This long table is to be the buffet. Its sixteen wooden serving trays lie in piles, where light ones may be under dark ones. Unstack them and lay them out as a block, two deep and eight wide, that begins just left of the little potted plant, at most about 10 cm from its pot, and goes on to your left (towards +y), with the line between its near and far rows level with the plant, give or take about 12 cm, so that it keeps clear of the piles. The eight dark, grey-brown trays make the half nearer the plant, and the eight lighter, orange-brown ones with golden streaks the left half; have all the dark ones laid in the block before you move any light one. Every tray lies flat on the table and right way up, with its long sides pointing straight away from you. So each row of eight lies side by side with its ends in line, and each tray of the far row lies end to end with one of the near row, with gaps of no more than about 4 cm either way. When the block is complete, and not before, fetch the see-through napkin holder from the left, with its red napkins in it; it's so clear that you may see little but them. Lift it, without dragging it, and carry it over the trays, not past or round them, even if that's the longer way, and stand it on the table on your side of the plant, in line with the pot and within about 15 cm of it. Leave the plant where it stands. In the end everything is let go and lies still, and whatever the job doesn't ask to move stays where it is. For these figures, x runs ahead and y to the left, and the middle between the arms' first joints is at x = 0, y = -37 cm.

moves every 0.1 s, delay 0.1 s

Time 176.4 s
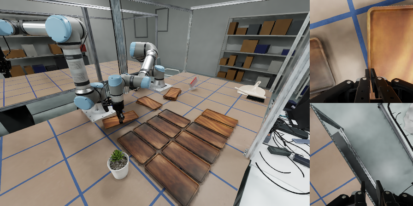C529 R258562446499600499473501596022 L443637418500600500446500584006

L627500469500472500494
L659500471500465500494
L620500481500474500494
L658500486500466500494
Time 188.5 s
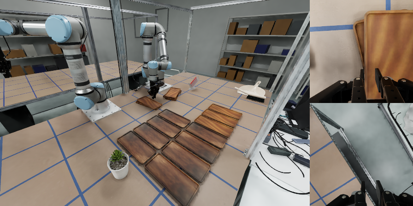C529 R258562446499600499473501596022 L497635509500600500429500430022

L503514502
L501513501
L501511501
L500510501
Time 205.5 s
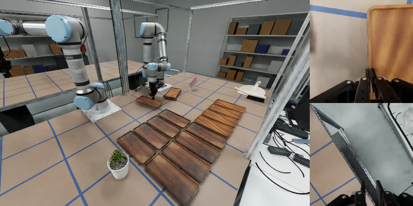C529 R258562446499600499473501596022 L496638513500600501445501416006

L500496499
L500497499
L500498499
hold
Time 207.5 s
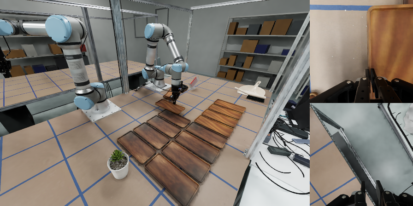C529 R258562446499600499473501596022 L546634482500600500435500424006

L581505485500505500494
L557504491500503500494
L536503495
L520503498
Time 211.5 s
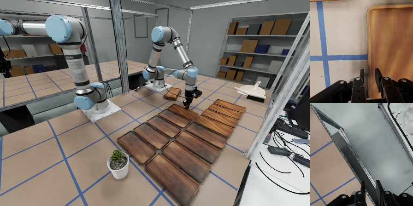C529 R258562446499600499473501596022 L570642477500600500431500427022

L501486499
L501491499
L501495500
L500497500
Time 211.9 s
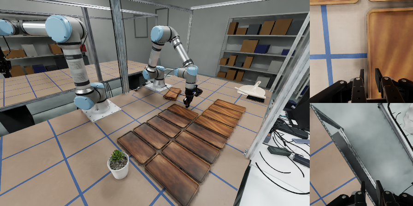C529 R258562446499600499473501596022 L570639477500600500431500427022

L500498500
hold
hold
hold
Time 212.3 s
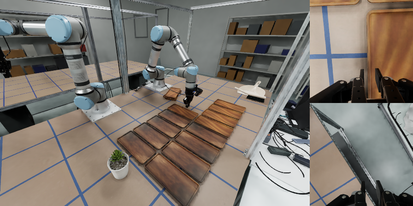C529 R258562446499600499473501596022 L570638477500600500431500427022

hold
L501500501500501501500
L501498506500503501500
L502494513500506501500
L503489521501510500500
L503485531501514500500
L503481539501517500500
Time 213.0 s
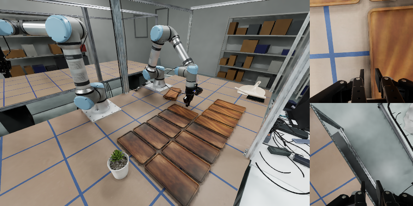C529 R258562446499600499473501596022 L571637480500600500428500431022

L503478547501521500500
L501476555501524500500
L499476561501527500500
L496476565501530501500
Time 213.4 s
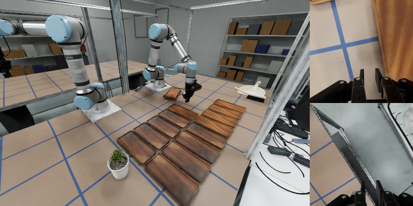C529 R258562446499600499473501596022 L571631490500600501418500443022

L493478569501532501500
L490480571500533501500
L486483572500534501500
L483486571500535500500
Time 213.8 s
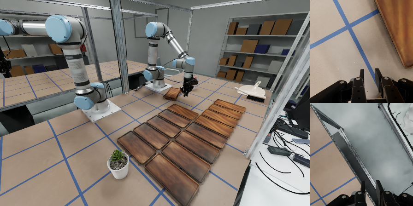C529 R258562446499600499473501596022 L570626506500600501406500467022

L480490569500535500500
L477493566500535500500
L475497563500534500500
L474501559500533500500
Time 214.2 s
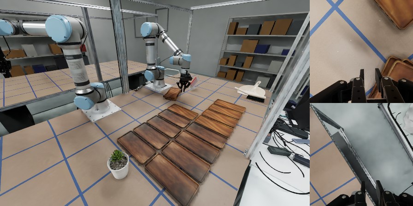C529 R258562446499600499473501596022 L565622523500600501400500495022

L474504554500531501500
L474506548500529501500
L475508542499526501500
L477509535499523500500
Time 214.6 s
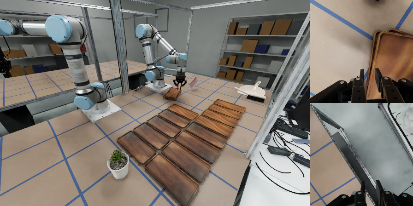C529 R258562446499600499473501596022 L559623536500600501402500522022

L480509529499519500500
L484508523500516500500
L488506516500511500500
L492504510500507500500
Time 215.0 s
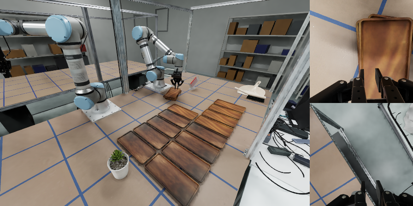C529 R258562446499600499473501596022 L554624544500600500407500538022

L495503506500504500500
L497502503
L498502502
L499501501
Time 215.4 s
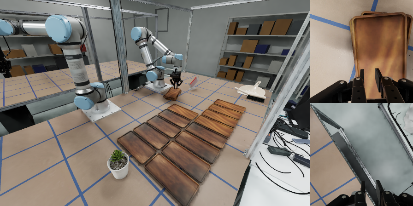C529 R258562446499600499473501596022 L553625545500600500409500542022

hold
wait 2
L505504498
L509507497500498500500
L513510495
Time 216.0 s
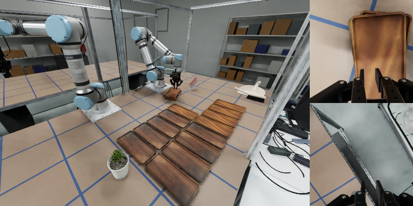C529 R258562446499600499473501596022 L553626546500600500409500542022

L516513494500497500500
L516515494500496500500
L516516494500496500500
L513513495
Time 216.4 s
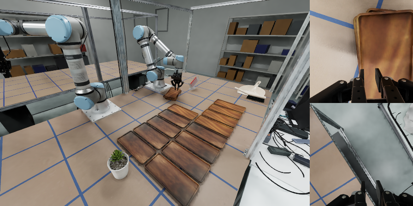C529 R258562446499600499473501596022 L556629545500600500409500541022

L510513496
L508514497
L506513497
L504514498
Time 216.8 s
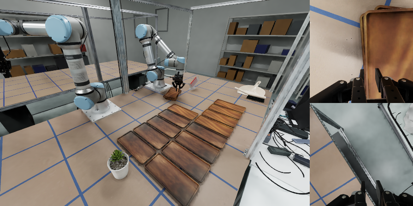C529 R258562446499600499473501596022 L559632544500600500408500539022

L502514499
L501512499
L501510500
L500509500
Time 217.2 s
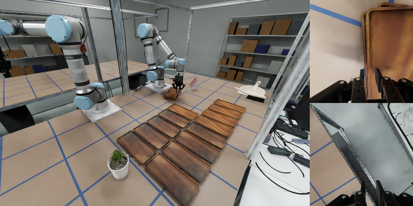C529 R258562446499600499473501596022 L559635543500600500408500539022

L500507500
L500506500
L501504499500500500478
L501503499500500500478
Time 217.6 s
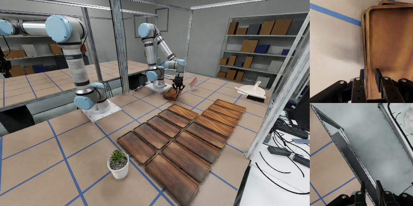C529 R258562446499600499473501596022 L559637543500600500408500539022

L501502499500500500478
hold
L500498500500499500488
L500496500500499500494
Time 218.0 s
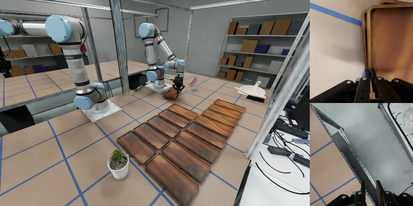C529 R258562446499600499473501596022 L559638543500600500408500539006

L500490500500499500494
L501484500500500500494
L501479499
L501483499
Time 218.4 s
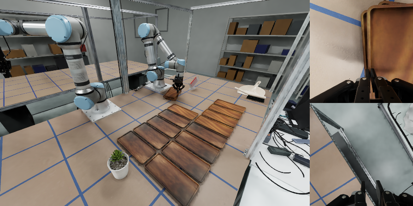C529 R258562446499600499473501596022 L559636544500600500408499538006

L501487499
L501492499
L501496499
L501497499
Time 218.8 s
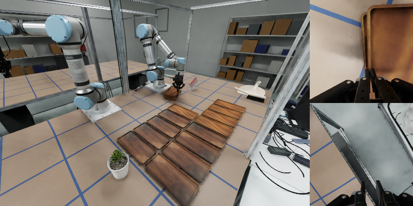C529 R258562446499600499473501596022 L559633544499600500408499538006

L501498499
L501499499
hold
hold
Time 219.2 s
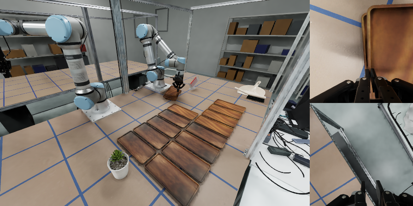C529 R258562446499600499473501596022 L559632543500600500408500538006

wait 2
L501500499500499500494
L504499497500496500494
L508497493500493500494
L513495489500488500494
L518494484500484500494
L522492478500479500494
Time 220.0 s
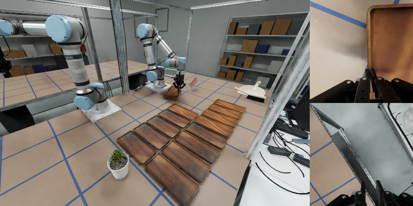C529 R258562446499600499473501596022 L561632542500600500406500533006

L527492473501475500494
L530492468501471500494
L533493464501468500494
L535494460501465500494
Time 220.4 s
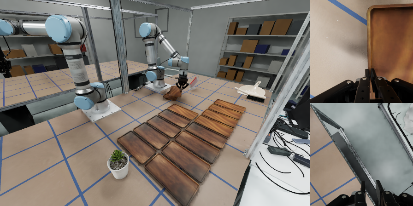C529 R258562446499600499473501596022 L567630536500600501401500514006

L536495457500464500494
L537497454500463500494
L536499452500462500494
L535501451500462500494
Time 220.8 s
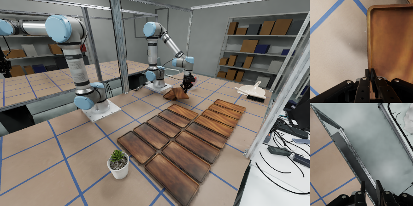C529 R258562446499600499473501596022 L576628526499600501401500484006

L533503450500463499494
L530505451500464499494
L528507453500466499494
L524508456500469500494
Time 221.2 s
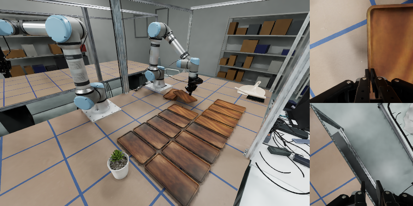C529 R258562446499600499473501596022 L584629514500600501411500455006

L521508460500472500494
L517508466500477500494
L513507472500481500494
L509505480500486500494
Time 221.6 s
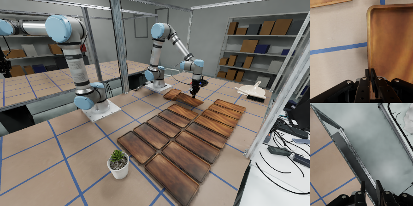C529 R258562446499600499473501596022 L590631504500600500424500435006

L506503488500491500494
L503502493500495500494
L502501497
hold
